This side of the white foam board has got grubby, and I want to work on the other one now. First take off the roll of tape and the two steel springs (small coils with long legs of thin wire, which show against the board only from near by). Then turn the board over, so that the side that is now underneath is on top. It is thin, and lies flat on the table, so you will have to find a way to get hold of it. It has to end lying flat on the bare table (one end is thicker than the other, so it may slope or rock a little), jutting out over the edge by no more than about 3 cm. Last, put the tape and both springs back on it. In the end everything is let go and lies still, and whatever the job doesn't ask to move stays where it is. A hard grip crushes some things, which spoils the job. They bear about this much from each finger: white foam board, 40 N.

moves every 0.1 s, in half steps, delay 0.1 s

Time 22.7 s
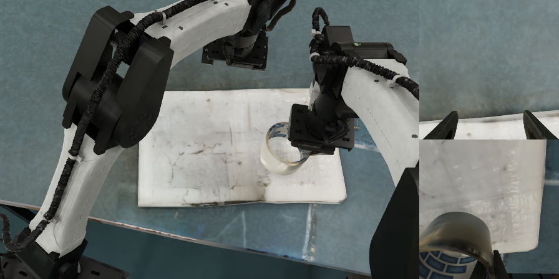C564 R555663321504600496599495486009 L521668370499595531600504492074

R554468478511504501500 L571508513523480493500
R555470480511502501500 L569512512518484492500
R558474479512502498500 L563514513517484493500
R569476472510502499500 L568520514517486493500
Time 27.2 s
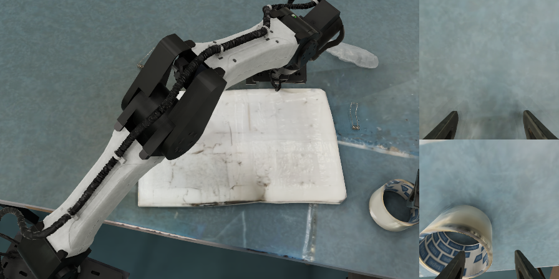C564 R606666296505600500595495471062 L541680371498590543600500504074

R430430457517462482500 L506492452
R417450464517454480500 L508492434497506499500
R418462474518452477500 L510492421493510498500
R450470487515466482500 L511492436493510498500
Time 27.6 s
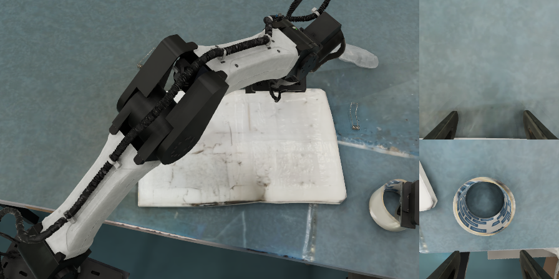C564 R594657289511599509599490486068 L541680366498589545600501504074

R453470492519468479500 L511492438493512498500
R448472494520468479500 L511492436491514497500
R447478492519470481500 L508492439491512497500
R443472493521470481500 L512492433491514497500
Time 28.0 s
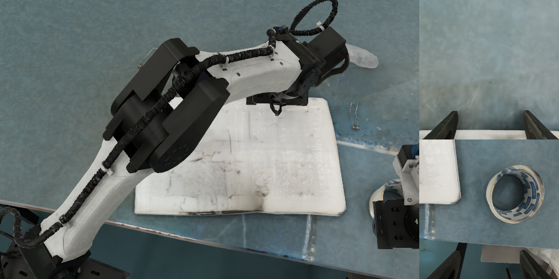C564 R583655286515597518599484503068 L541680359499590544600501501074

R441476492522470478500 L513492431491516497500
R443480491519474481500 L512492433489516497500
R442480489523474480500 L511492429489516497500
R440482490523478480500 L510492427489518497500
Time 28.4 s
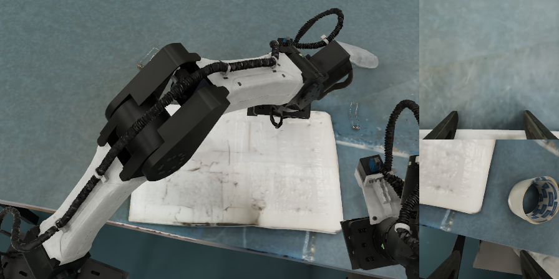C564 R572653284518594529595476520068 L542680352500590543600502496074

R444488489520482483500 L508492432489516497500
R444488491522482484500 L511492429489518497500
R443490487522484484500 L510492427488518495500
R448492487520486485500 L508492432489516497500
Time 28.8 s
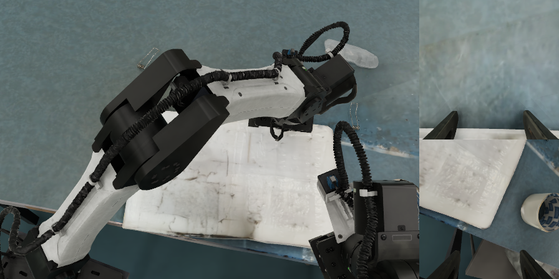C564 R560653282518590539588467535068 L542680345502591542600502491074

R448492487523488486500 L508492428487518498500
R447496485525488486500 L508492428487518498500
R456496487523490486500 L506492433487516498500
R456496489525492488500 L505492431489516497500
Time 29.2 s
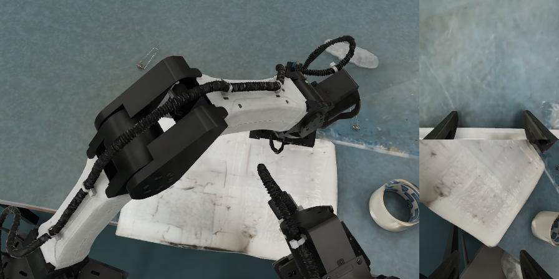C564 R547655279516586549577458548068 L543680337504592539599502485074

R453498492527492487500 L505492429489518497500
R462498493524492488500 L503492436489516497500
R459502496525490488500 L504492453489512497500
R452502501532486490500 L502492468491508497500
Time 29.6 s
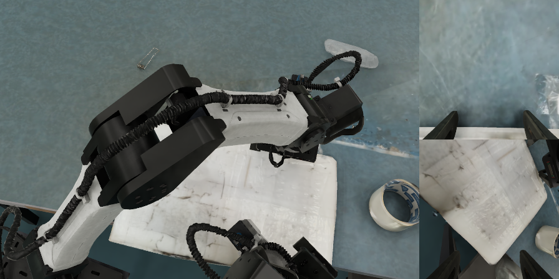C564 R538657275515581556566450555068 L543680331506593537598502480074

R459498505530488495500 L498492475491506499500
R452498509530486497500 L498492475491506499500
R447498511533484498500 L498492475491506499500
R430508506535472493500 L498492475491506499500
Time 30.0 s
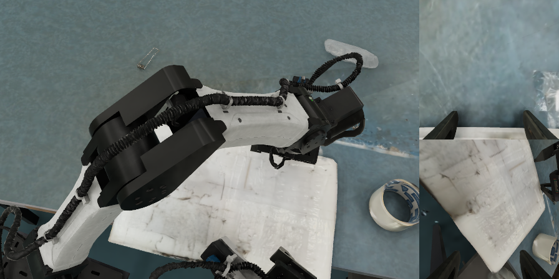C564 R531660274514576564554440559068 L544680330507593537598501479074

R430512504535468493500 L499492477493506498500
R435512508536466495500 L499492484496504499500
R435508513537464499500 L498490488
R439510513536460495500 L498490492
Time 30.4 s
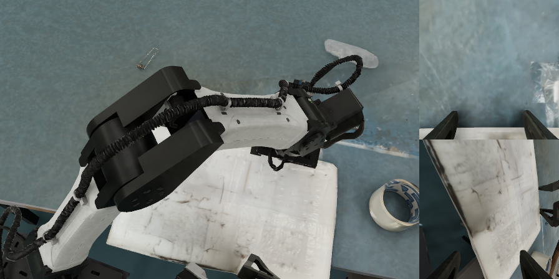C564 R522666272507568573535429561068 L544680328508594534597500477074

R439510513535458493500 L497490499
R440512515534460495500 L499490503
R438516516532462496500 L500492506
R446524528526474502500 L502492508
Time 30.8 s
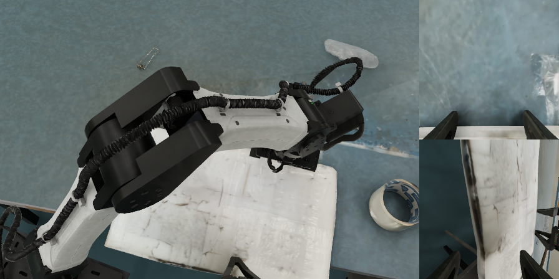C564 R516673272497559580515421559068 L543680326508595532597500476074

R451524537520484510500 L502492508
R457510537516492516500 L502494508
R462488544515496520500 L502494508
R465476543512496519500 L502496506
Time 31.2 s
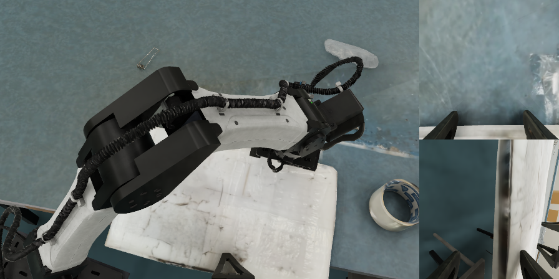C564 R514680276493555583506417556068 L543679326508594532597500476074

R476478541509496516500 L502498506
R477482526506494513500 L502498506
R478484522506494511500 L502498506
R479486519503494510500 L502498506
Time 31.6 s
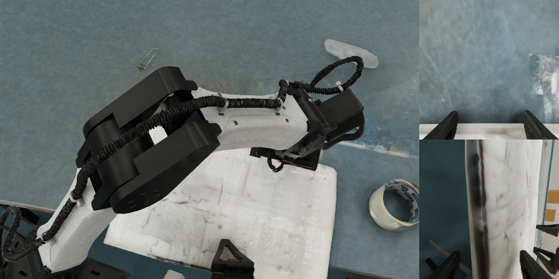C564 R513679281491552585509416553068 L543679326508594532597500476074

R484488522503496510500 L502498506
R486488521502496508500 L502498506
R485488519504496507500 L503500503
R483488520505496509500
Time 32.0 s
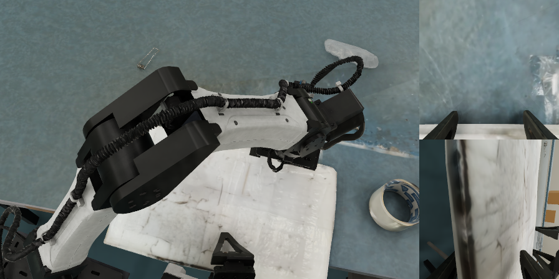C564 R513679284491552585509416553068 L543679326508594533597500476074

R484488516503496510500
R483486512503496510500
R482484508503496510500
R481484506506496511500
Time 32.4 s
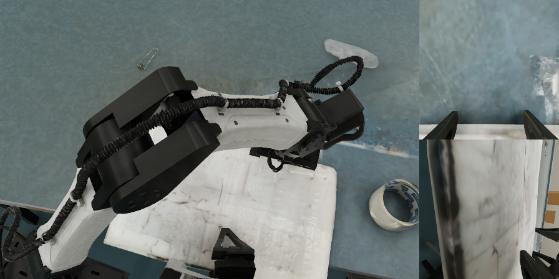C564 R514679286491553584508416553068 L543679326508594533597500476074

R483484506506498511500
R483484506504498511500
R485486505503500510500
R487488504503500510500
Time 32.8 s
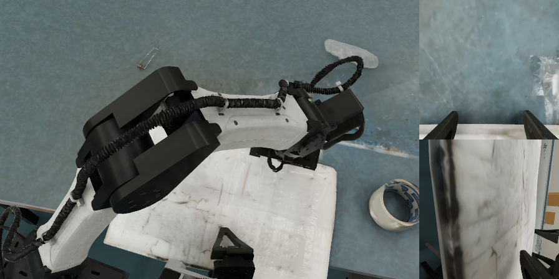C564 R513679286490552585508416553068 L543679326508594533597500476074

R487488504503500510500
R489488504502500508500
R492492502
R494494502
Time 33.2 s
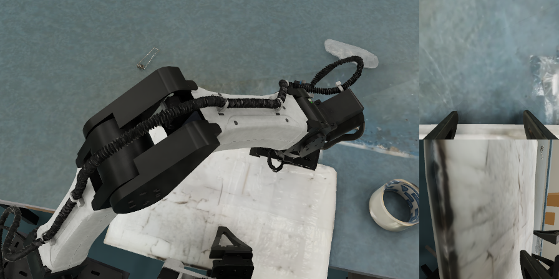C564 R512678286488551585510416552068 L543679326508594533597500476074

R496496501
hold
hold
hold
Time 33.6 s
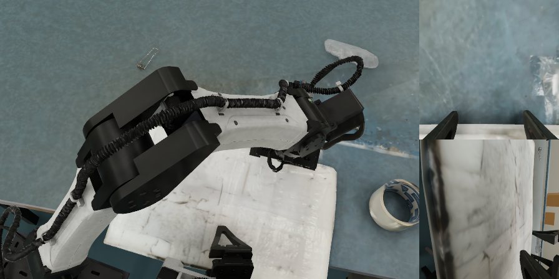C564 R512677286488551585511415552068 L543679326508594533597500476074

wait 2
R494500496 L502474512
R489500491 L505450523
R493498490 L485434532494504502495
R497496490 L452438534486506509495
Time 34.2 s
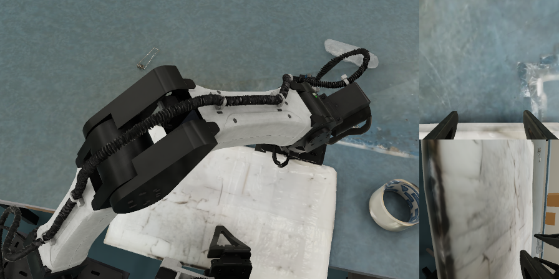C564 R511677286487551585512416553068 L546674329511593534597497476073

R506496492 L421446529479510513492
R507484496503504495495 L414452526478512511492
R507474496503504495495 L416456521480514509492
R508466498503504495492 L418464520481514506492
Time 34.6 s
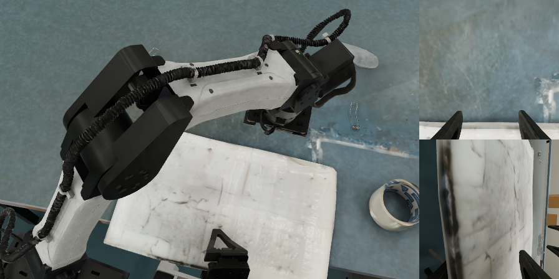C564 R509676285485552584513416553065 L537667338507595530597500476062

R512476498502504493495 L439478507483514506492
R516474499503506489492 L437486508483514506492
R519468500503504489492 L432490509483514506492
R516454503503504491494 L421488515482514504492
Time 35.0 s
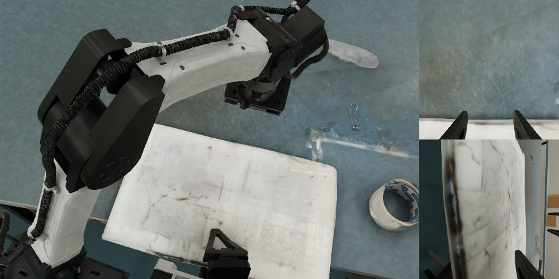C564 R509671285484551584514417553055 L527663344506596526597501474050

R516464503503504491500 L433490509484510503492
R518468505502504487492 L430494506484510503492
R521468508501504483495 L430502504483514506492
R521456512501504485500 L421504509480514504492
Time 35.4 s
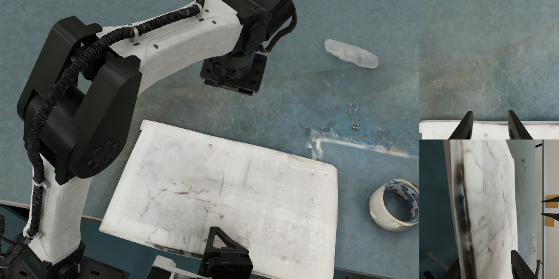C564 R509664285483550585516416553047 L517661351505597523596502473038

R516464512502504487500 L434502502482512504495
R518468511500502487495 L432502505484510503500
R521470512500500485495 L436502504484512501500
R518458517500500487494 L428502511484514501500
